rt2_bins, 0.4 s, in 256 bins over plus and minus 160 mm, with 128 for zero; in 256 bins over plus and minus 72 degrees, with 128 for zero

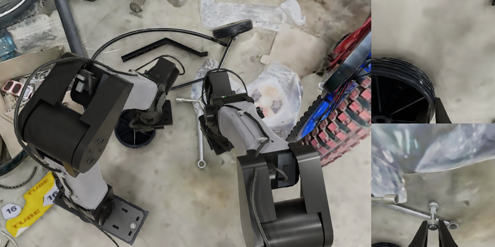R 278 22 55, 0 1 -100, -62 -79 -1, 15. L 246 190 28, -2 0 -100, 55 -83 -1, 9. Camera 90 17 851, 23 11 -97, 45 -89 0

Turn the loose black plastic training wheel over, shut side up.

0 128 128 133 128 128 128 162 128 128 128 128 128 129 255
